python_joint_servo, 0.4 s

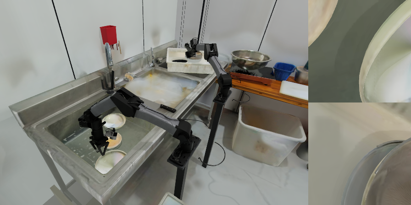R joints -42 155 142 -22 1 -17, 526 -790 152, 59 -56 -58, -53 -81 23, 3. L joints 17 161 127 -65 -18 113, 427 502 -51, -25 25 -93, -95 10 28, 55. Camera -193 848 707, 48 -68 -55, -82 -58 0
right.servo_j([-0.732, 2.714, 2.483, -0.377, 0.012, -0.292])
right.gripper.move(0.003)
left.servo_j([0.301, 2.812, 2.213, -1.136, -0.314, 1.979])
left.gripper.move(0.055)

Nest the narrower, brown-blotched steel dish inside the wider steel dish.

right.servo_j([-0.733, 2.677, 2.419, -0.356, -0.002, -0.289])
right.gripper.move(0.000)
left.servo_j([0.302, 2.865, 2.208, -1.119, -0.312, 1.974])
left.gripper.move(0.056)
